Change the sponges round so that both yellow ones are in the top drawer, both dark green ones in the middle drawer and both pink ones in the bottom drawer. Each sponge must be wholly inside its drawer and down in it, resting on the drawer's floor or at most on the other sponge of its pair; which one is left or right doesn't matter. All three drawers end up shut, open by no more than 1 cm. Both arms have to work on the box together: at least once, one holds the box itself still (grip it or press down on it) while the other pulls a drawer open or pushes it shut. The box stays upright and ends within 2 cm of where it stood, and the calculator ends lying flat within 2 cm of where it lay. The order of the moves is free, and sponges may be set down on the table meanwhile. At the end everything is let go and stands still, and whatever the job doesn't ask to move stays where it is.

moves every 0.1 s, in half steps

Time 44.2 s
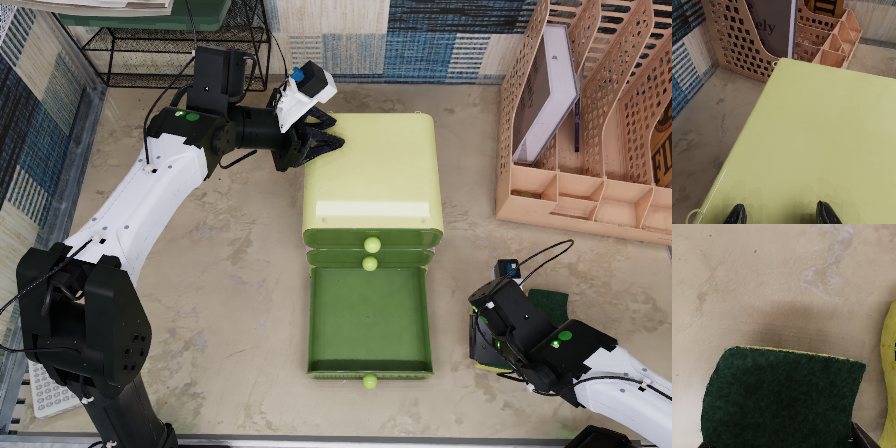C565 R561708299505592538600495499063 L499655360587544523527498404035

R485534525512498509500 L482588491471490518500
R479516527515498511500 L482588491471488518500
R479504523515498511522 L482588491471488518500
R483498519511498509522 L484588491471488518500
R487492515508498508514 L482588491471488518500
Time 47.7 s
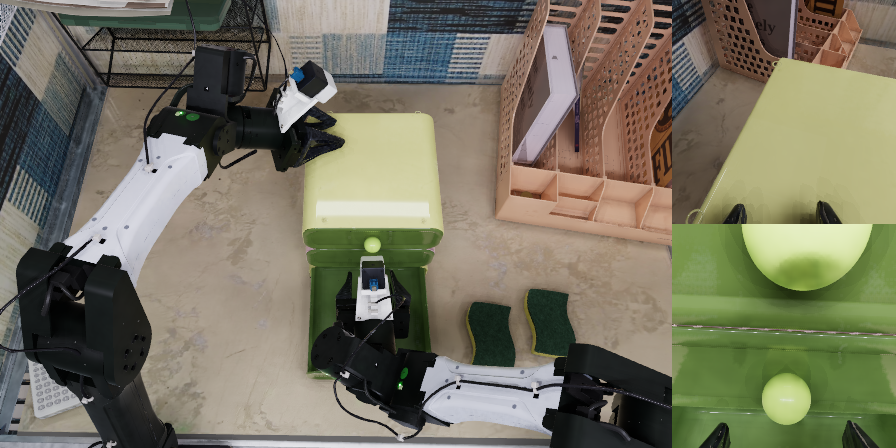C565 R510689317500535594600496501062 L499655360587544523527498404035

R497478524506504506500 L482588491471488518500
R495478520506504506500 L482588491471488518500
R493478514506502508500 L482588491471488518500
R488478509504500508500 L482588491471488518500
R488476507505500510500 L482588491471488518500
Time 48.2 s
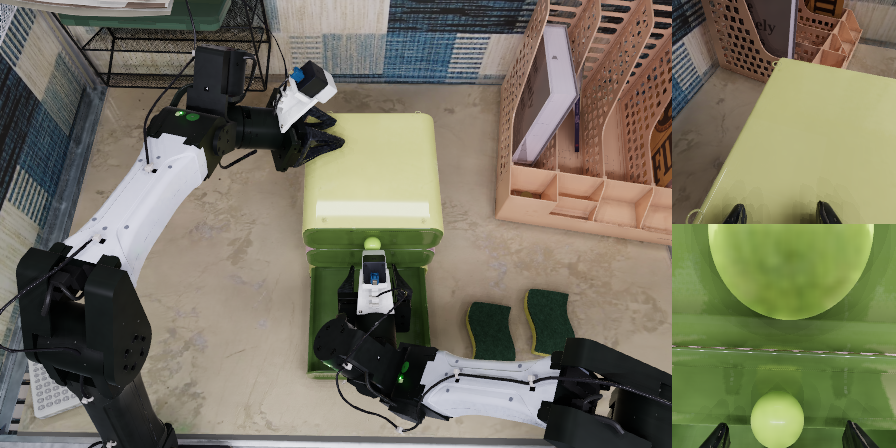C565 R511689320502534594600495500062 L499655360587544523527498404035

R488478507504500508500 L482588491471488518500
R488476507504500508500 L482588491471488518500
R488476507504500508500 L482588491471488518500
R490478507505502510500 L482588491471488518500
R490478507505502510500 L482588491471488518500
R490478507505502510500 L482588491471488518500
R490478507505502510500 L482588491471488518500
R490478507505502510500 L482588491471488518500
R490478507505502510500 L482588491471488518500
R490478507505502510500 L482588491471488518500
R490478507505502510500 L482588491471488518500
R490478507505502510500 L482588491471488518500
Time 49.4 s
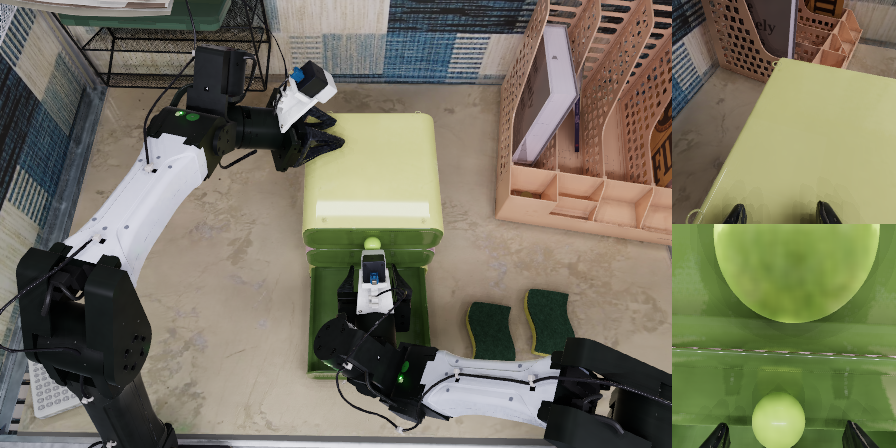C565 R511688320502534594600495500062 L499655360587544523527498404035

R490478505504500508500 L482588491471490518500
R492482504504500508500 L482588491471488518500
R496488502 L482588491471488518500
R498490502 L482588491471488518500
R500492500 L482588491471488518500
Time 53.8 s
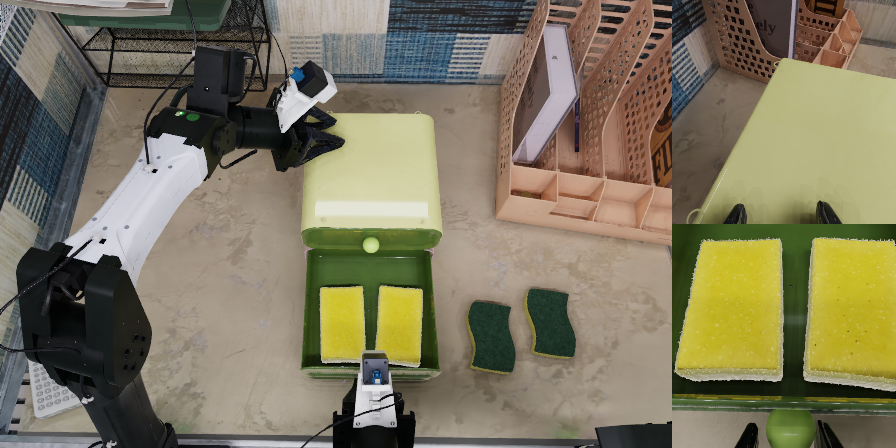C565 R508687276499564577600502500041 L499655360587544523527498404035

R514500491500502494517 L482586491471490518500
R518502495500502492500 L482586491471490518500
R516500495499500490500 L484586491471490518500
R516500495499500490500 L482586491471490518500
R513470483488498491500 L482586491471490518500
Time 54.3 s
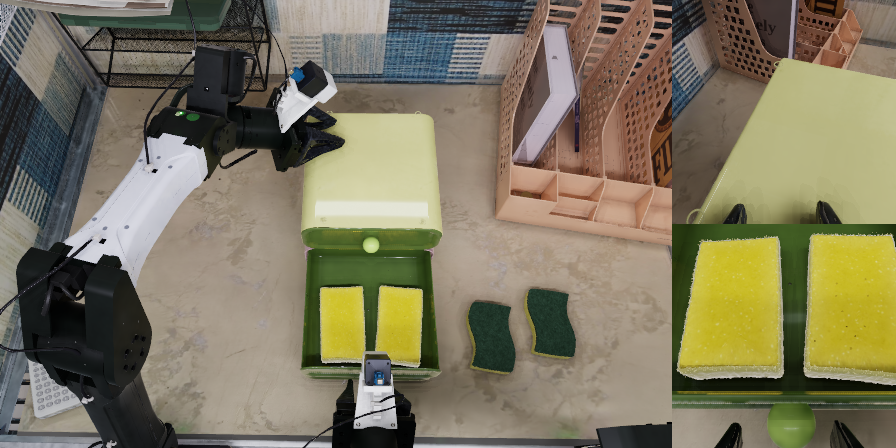C565 R508686275499565576600503498049 L499655360587544523527498404035

R510440469473498489500 L484586491471490518500
R511402477472498491520 L482586491471490518500
R519378489475498489520 L482586491471490518500
R527406525477496485520 L484586491471490518500
R527442553475494481510 L482586491471490518500
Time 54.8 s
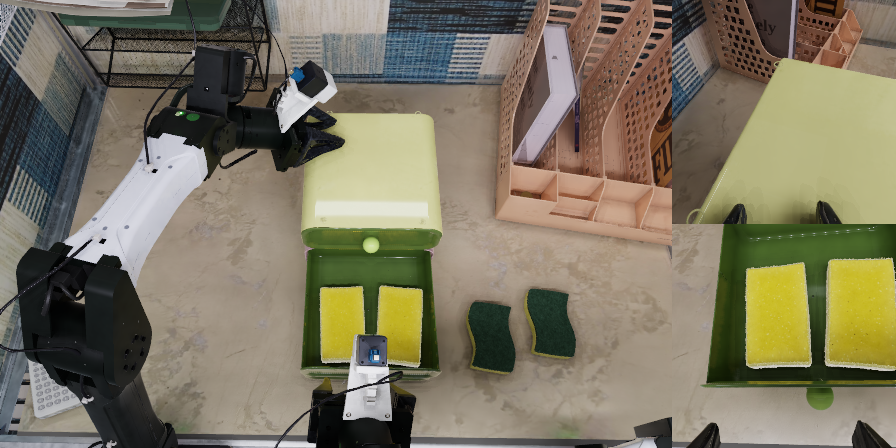C565 R503667275494575566599510497075 L499655360587544523527498404035

R525478559477494479506 L482586491471490518500
R509502558477490483500 L484586491471490518500
R493514554478488491500 L484586491471490518500
R483524553478486495500 L484586491471490518500
R482524539482488495500 L482586491471490518500
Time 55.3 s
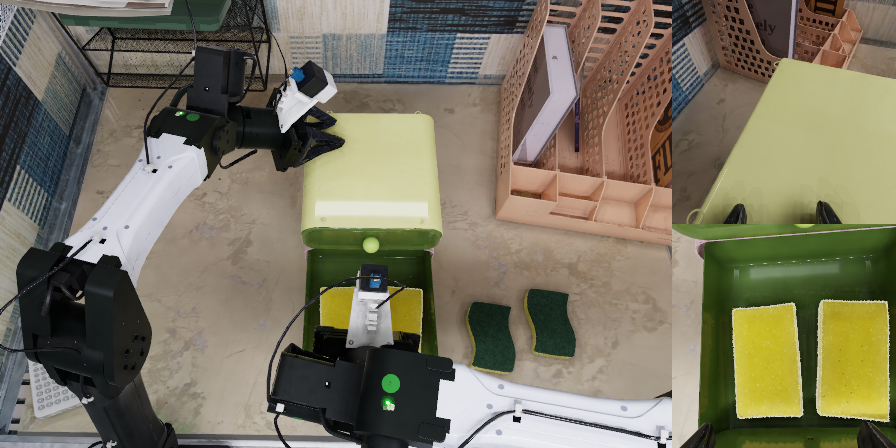C565 R504666289497583555600507494078 L499655360587544523527498404035

R479524529484488497500 L482586491471490518500
R477524523486488497500 L482586491471490518500
R481522525486490499500 L484586491471490518500
R485520527488492499500 L484586491471490518500
R487518521490492497500 L482586491471490518500
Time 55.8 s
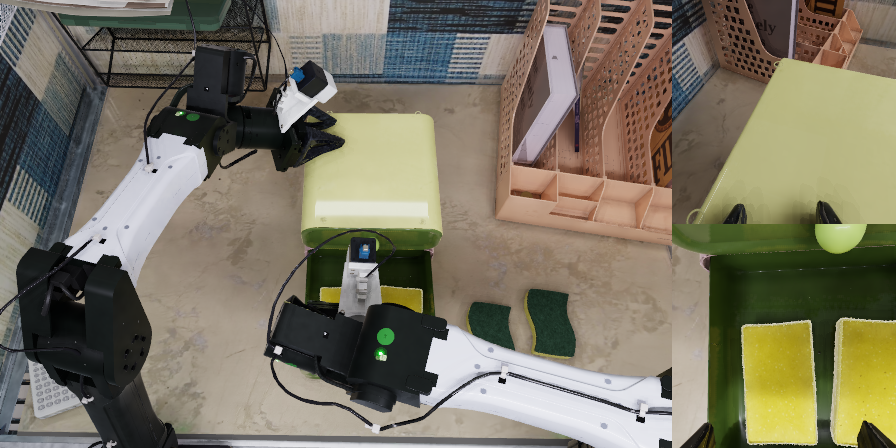C565 R502669296495587549600508496078 L499655360587544523527498404035

R487516513492492496500 L484586491471490518500
R487514511492492496500 L482586491471490518500
R491516511492494496500 L482586491471490518500
R493514514492496498500 L484586491471490518500
R493514512494496496500 L484586491471490518500
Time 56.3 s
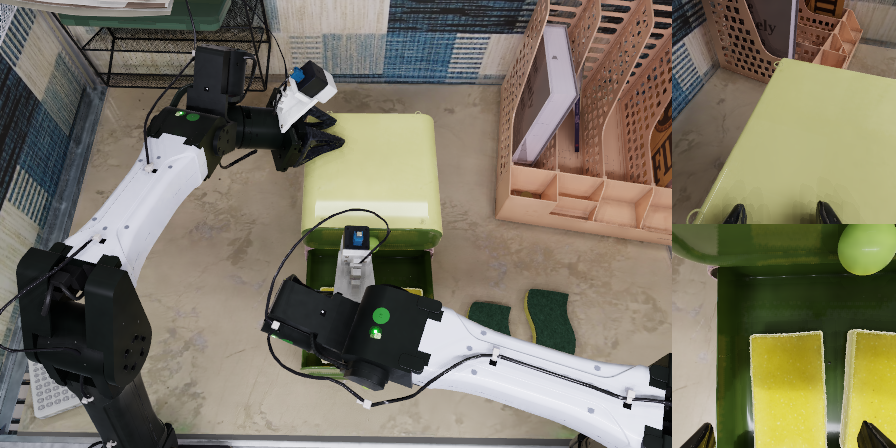C565 R500669299493589546600509497078 L499655360587544523527498404035

R494514506494496496500 L484586491471490518500
R494512500496494496500 L482586491471490518500
R498512496496496496500 L482586491471490518500
R500512498498496496500 L482586491471490518500
R500510498 L484586491471490518500
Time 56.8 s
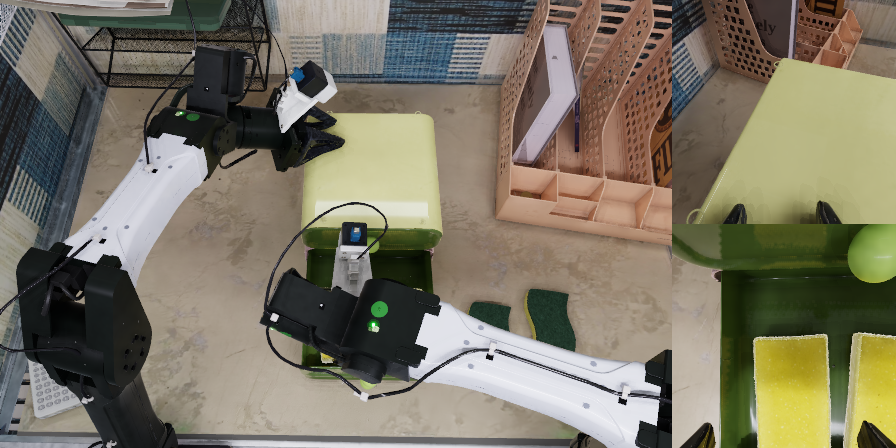C565 R499670299493589545600509498078 L499655360587544523527498404035

R500512498498496496500 L484586491471490518500
R502512498498496494500 L482586491471490518500
R502512498498496494500 L482586491471490518500
R504512498498498494500 L482586491471490518500
R504512498498498494500 L484586491471490518500
R504512498498498494500 L484586491471490518500
R504512498498498494500 L484586491471490518500
R504512498498498494500 L482586491471490518500
R504512498498498494500 L482586491471490518500
R504512498498498494500 L482586491471490518500
R504510498 L482586491471490518500
R504506498 L484586491471490518500
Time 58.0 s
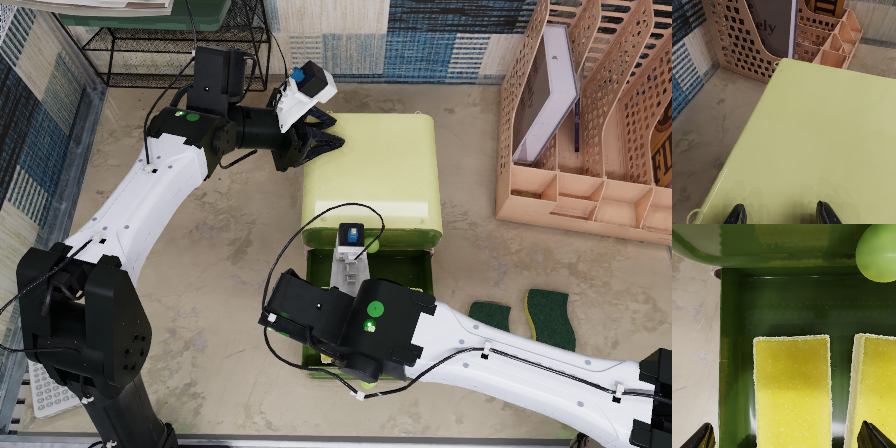C565 R499671299493589545600508499078 L499655360587544523527498404035

R504504498 L482586491471490518500
R504502498 L484586491471490518500
R504502498 L484586491471490518500
R502502498 L484586491471490518500
R504502498 L482586491471490518500
L482586491471490518500
L482586491471490518500
L482586491471490518500
R498530500 L482586491471490518500
R494558504 L484586491471490518500
R492570504 L482586491471490518500
R490572507 L482586491471490518500
R486558507 L484586491471490518500
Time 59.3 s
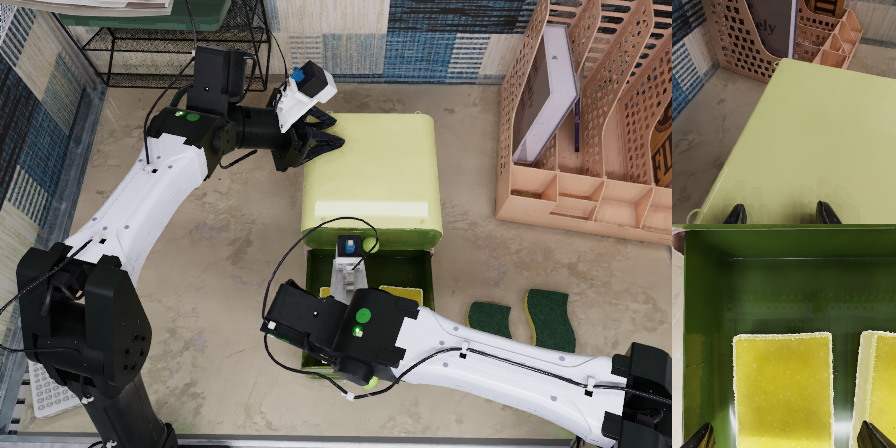C565 R499681299496590543600504499078 L499655360587544523527498404035

R488548507502500508500 L484586491471490518500
R488538507502500508500 L482586491471490518500
R490532505502500506500 L484586491471490518500
R492526504 L482586491471490518500
R494526502 L484586491471490518500
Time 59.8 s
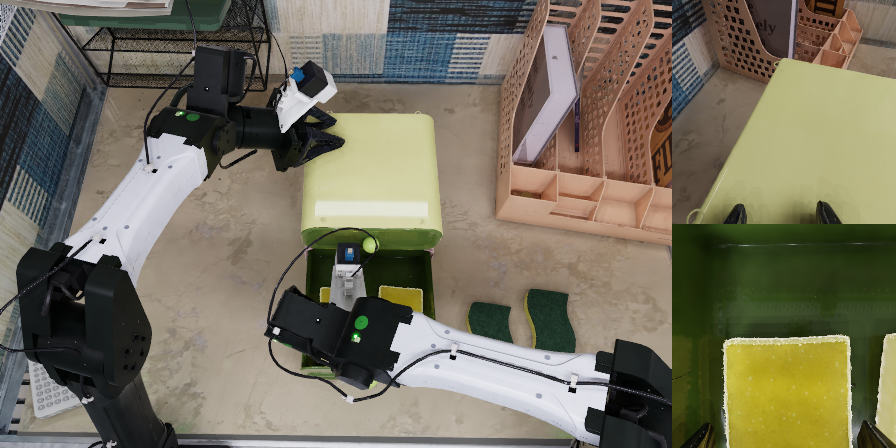C565 R499687300494590544600506499078 L499655360587544523527498404035

R498528500 L482586491471490518500
R500526500 L482586491471490518500
R500526500 L484586491471490518500
R500522500 L484586491471490518500
R498516500 L482586491471490518500
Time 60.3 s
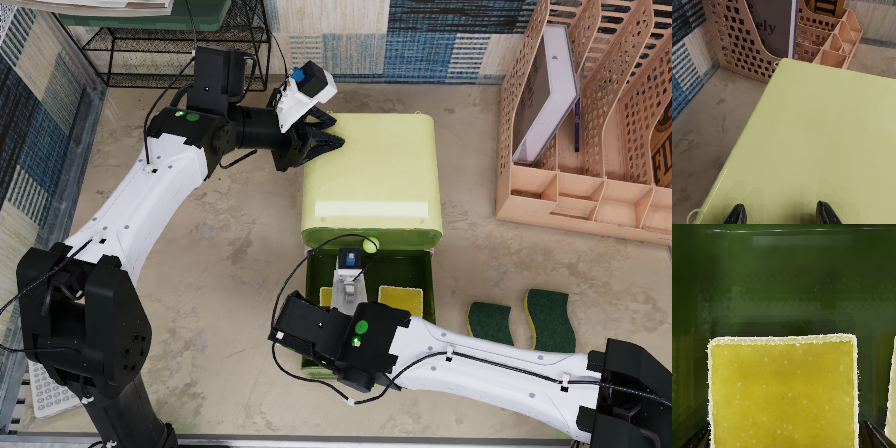C565 R499691299494590544600507499078 L499655360587544523527498404035

R498512500 L482586491471490518500
R498510502 L482586491471490518500
R500508500 L484586491471490518500
R500510500 L482586491471490518500
R502510500 L482586491471490518500
R502510500 L482586491471490518500
R502510500 L482586491471490518500
R502508500 L482586491471490518500
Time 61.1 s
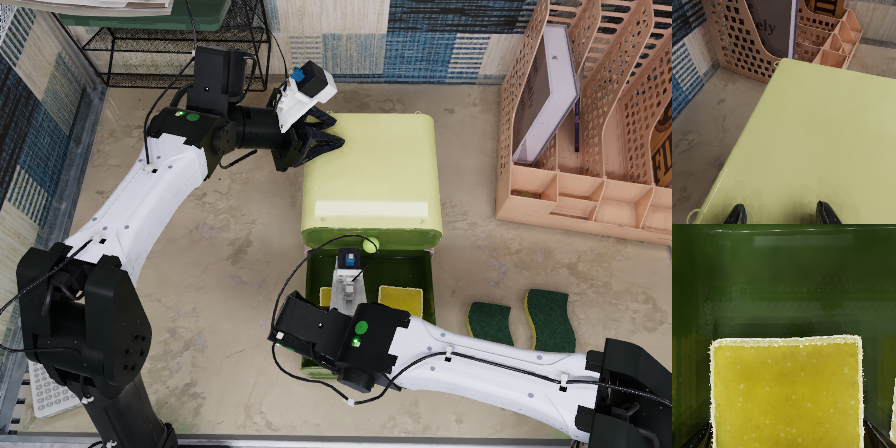C565 R499691299494590544600507499078 L499655360587544523527498404035

R502508500 L484586491471490518500
R502508500 L482586491471490518500
R500506500 L482586491471490518500
R502506500 L484586491471490518500
R502506500 L482586491471490518500
R502506500 L482586491471490518500
R500506500 L484586491471490518500
R500506500 L482586491471490518500
R500504500 L482586491471490518500
R500504500 L482586491471490518500
R500504500 L484586491471490518500
R500504500 L482586491471490518500
R500504500 L482586491471490518500
R500504500 L482586491471490518500
R500504500 L482586491471490518500
R502504500 L482586491471490518500
R500504500500500500495 L482586491471490518500
R500504500500500500495 L482586491471490518500
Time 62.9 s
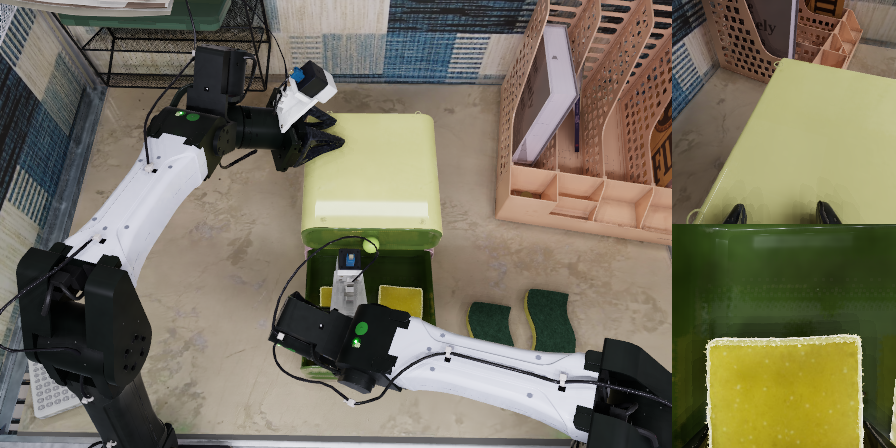C565 R499691300494589545600507499075 L499655360587544523527498404035

R500504498498500500490 L482586491471490518500
R500504498498500500490 L482586491471490518500
R500504498498500500490 L484586491471490518500
R500502498498500502490 L484586491471490518500
R500504496498500500490 L482586491471490518500
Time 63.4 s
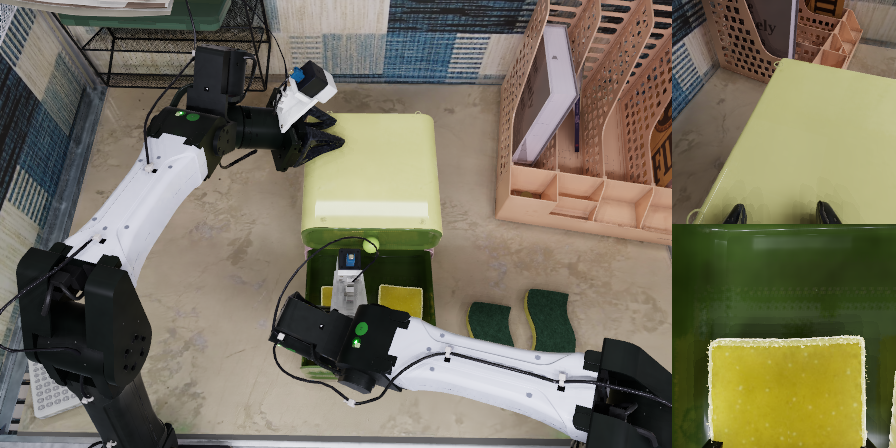C565 R499692300494589545600507500058 L499655360587544523527498404035

R500502496496500500490 L484586491471490518500
R498502496496500502490 L482586491471490518500
R498502496496500502495 L482586491471490518500
R498502496496500502495 L482586491471490518500
R506480492496500502495 L482586491471490518500
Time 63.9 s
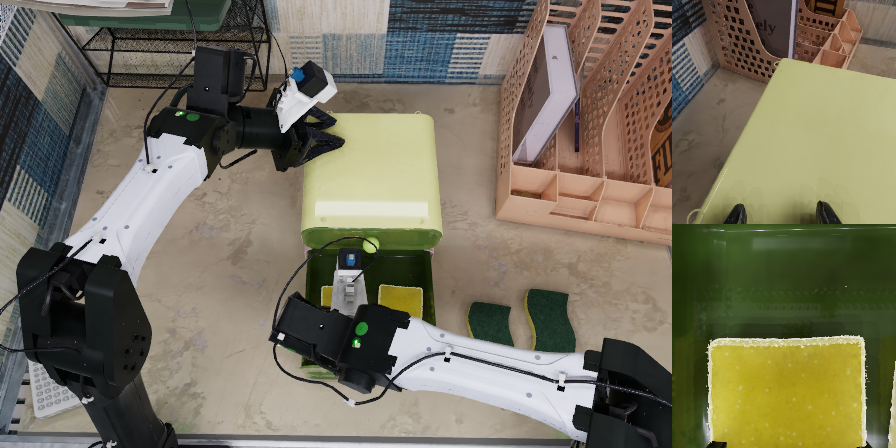C565 R499692300494589545600507500056 L499655360587544523527498404035

R511456489496500502505 L482586491471490518500
R515422487 L484586491471490518500
R513386487 L484586491471490518500
R514346491 L484586491471490518500
R518324491 L482586491471490518500
R553360487502502500500 L482586491471490518500
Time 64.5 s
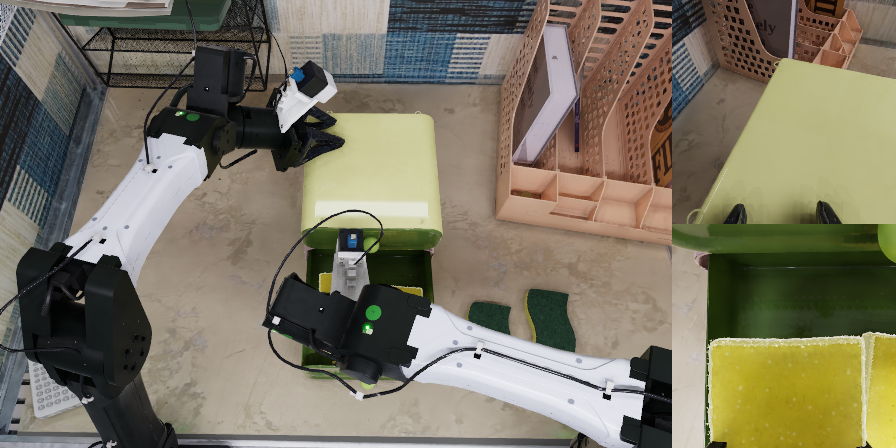C565 R499676300493590544600508500056 L499655360587544523527498404035

R587402485 L482586491471490518500
R613440484497500490500 L484586491471490518500
R590462489497500490500 L482586491471490518500
R584472492500498492500 L482586491471490518500
R584482492500498494500 L482586491471490518500
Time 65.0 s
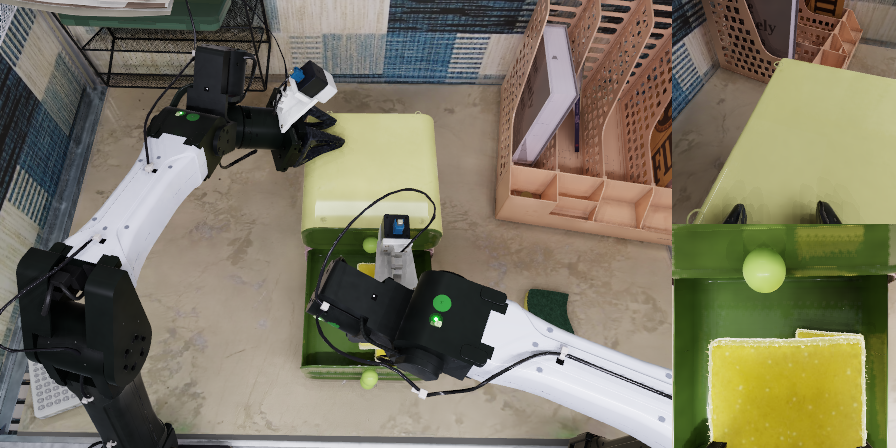C565 R513665298496590543600506498056 L499655360587544523527498404035

R600484491500498494500 L484586491471490518500
R580474496 L482586491471490518500
R576472494 L484586491471490518500
R578478494502496498500 L482586491471490518500
R594486493 L482586491471490518500
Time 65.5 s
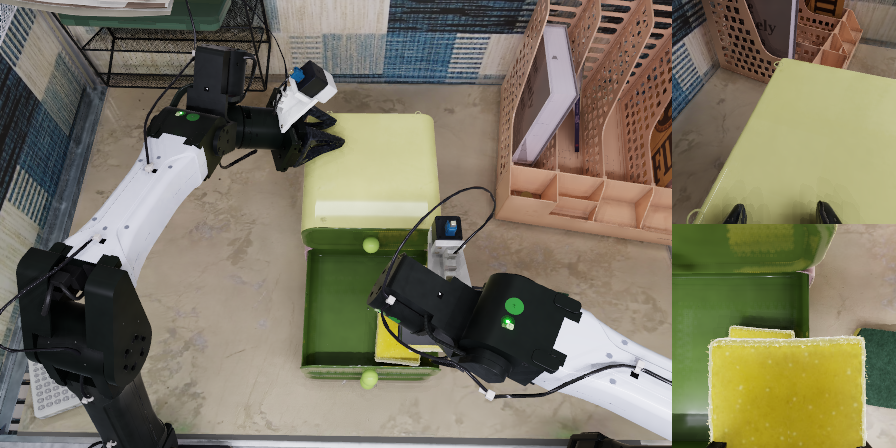C565 R530664298499590543600503497056 L499655360587544523527498404035

R574482494 L484586491471490518500
R574484494502494498500 L484586491471490518500
R576490494502494498500 L482586491471490518500
R590496495502496496500 L482586491471490518500
R570492494 L484586491471490518500
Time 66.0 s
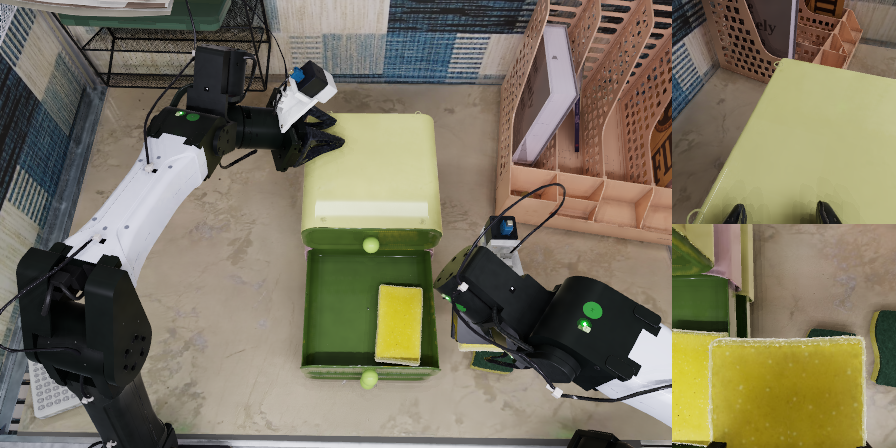C565 R545665298501591542600500496056 L499655360587544523527498404035

R564492497502492500500 L482586491471490518500
R568502499502492500500 L482586491471490518500
R582510500502494500500 L482586491471490518500
R560502499504492502500 L482586491471490518500
R554502501504490502500 L482586491471490518500
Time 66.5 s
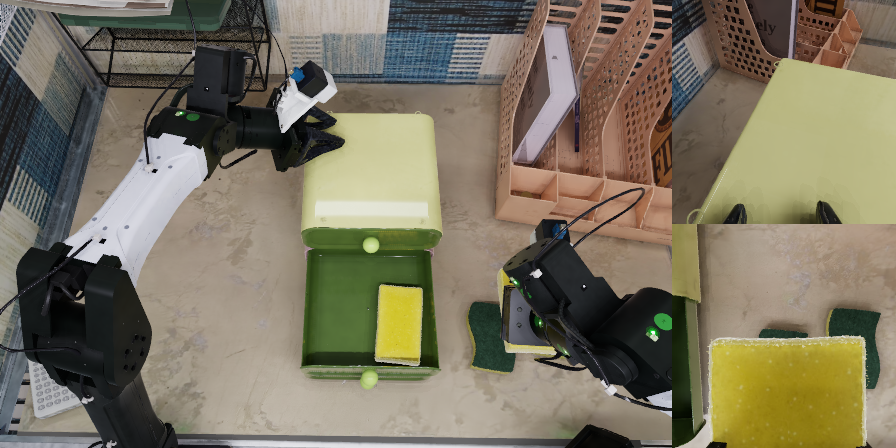C565 R562667298503591542600499495056 L499655360587544523527498404035

R554508507504488502500 L484586491471490518500
R570518506504490502500 L482586491471490518500
R550508505506488504500 L482586491471490518500
R542510508508486504500 L482586491471490518500
R543516514508484504500 L482586491471490518500
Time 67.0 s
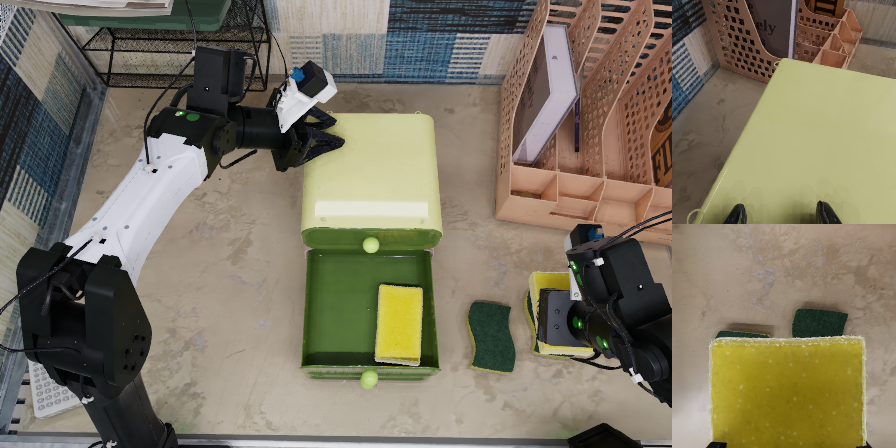C565 R575673298504591540600498494056 L499655360587544523527498404035

R559526515508488504500 L484586491471490518500
R541514514508486504500 L482586491471490518500
R535512518512482503500 L482586491471490518500
R539516522512482503500 L482586491471490518500
R555528521512486501500 L482586491471490518500
